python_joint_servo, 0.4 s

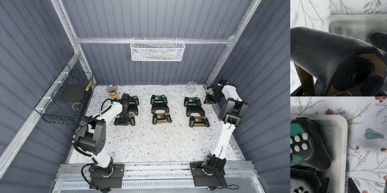R joints -22 138 122 -67 -15 -20, 478 -452 61, 21 20 -96, -1 -98 -21, 25. L joints -17 96 67 -52 -4 -105, 317 220 85, 16 2 -99, 99 -3 16, 84. Camera -118 78 867, 64 -1 -77, -2 -100 0
right.servo_j([-0.383, 2.414, 2.137, -1.166, -0.261, -0.342])
right.gripper.move(0.025)
left.servo_j([-0.295, 1.683, 1.170, -0.908, -0.064, -1.836])
left.gripper.move(0.084)

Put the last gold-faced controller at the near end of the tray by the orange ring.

left.servo_j([-0.304, 1.767, 1.274, -0.946, -0.033, -1.858])
left.gripper.move(0.043)
